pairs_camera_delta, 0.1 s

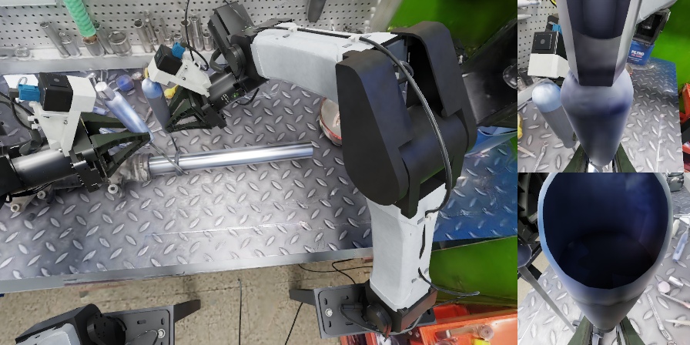R -158 -90 499, -86 48 17, -34 -80 50, 22. L -176 -58 408, 82 -36 45, 54 75 -39, 21. Camera 552, 5 -37 -93

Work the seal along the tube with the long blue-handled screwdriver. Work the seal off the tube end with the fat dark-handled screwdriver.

R: position x=+1 y=-1 z=+1 rotation rx=-0.4 ry=+0.4 rz=+0.5 grip=-22 | L: position x=+0 y=-4 z=+12 rotation rx=-0.2 ry=-1.8 rz=+0.7 grip=-21
